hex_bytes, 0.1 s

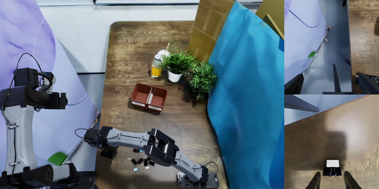R -147 938 244, 0 100 0, 27 0 96, 41. L -371 653 385, 0 89 46, 100 0 0, 92. Camera 965, 1 84 55, 100 -1 0

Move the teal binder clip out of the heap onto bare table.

6FA8547AC7EE8206DEA89800800800800800800000
